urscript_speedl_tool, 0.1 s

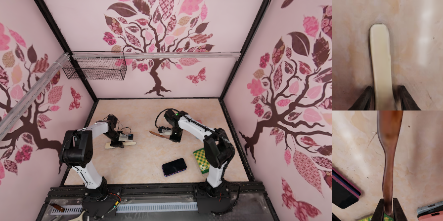R 65 800 412, -1 100 1, 28 0 96, 11. L -301 880 422, 26 97 0, 1 0 -100, 39. Camera 893, 0 77 64, 100 0 0

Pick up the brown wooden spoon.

speedl(in_tool([0.022, -0.019, 0.001, 0.00, 0.00, -0.06]), a=5) # right
rq_move(255) # right
speedl(in_tool([0.000, 0.000, 0.000, 0.00, 0.00, 0.00]), a=5) # left
rq_move(204) # left
